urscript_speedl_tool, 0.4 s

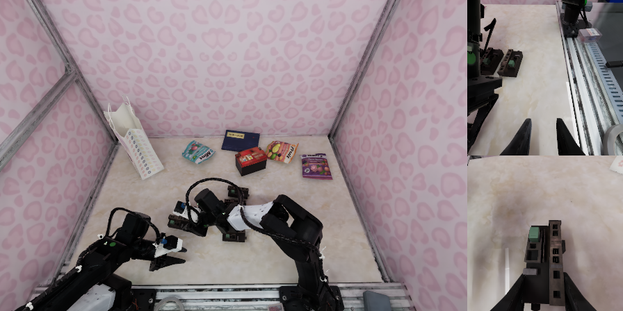R -184 830 362, -75 65 11, 17 3 98, 42. L -178 786 233, 84 54 0, 1 -1 -100, 31. Camera 880, -1 76 65, 100 1 0

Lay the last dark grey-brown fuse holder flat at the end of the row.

speedl(in_tool([-0.179, -0.087, -0.217, 0.16, -0.05, -0.11]), a=5) # right
rq_move(255) # right
speedl(in_tool([0.000, 0.000, 0.000, 0.00, 0.00, 0.00]), a=5) # left
rq_move(167) # left
